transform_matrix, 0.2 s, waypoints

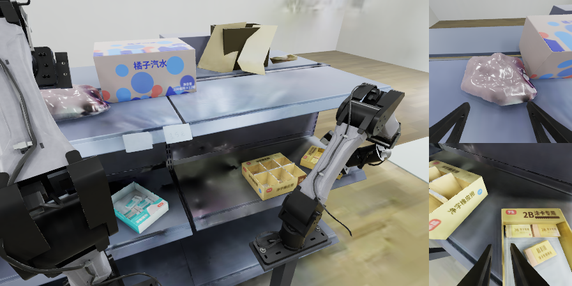R 217 -531 39, 68 40 -62, 51 -86 1, 31. L 271 268 433, 85 0 -52, -2 -100 -2, 92. Camera -312 118 583, 79 -32 -52, -37 -93 0
right matrix: 0.528 0.512 0.677 0.217 0.325 -0.859 0.396 -0.531 0.785 0.011 -0.620 0.039; gripper: 0.031
left matrix: 0.522 -0.019 0.853 0.271 -0.030 -1.000 -0.004 0.268 0.853 -0.024 -0.522 0.433; gripper: 0.092

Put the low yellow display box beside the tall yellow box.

right matrix: 0.530 0.513 0.676 0.216 0.344 -0.858 0.382 -0.533 0.775 0.030 -0.631 0.036; gripper: 0.032
left matrix: 0.521 -0.020 0.853 0.271 -0.030 -1.000 -0.004 0.268 0.853 -0.024 -0.521 0.433
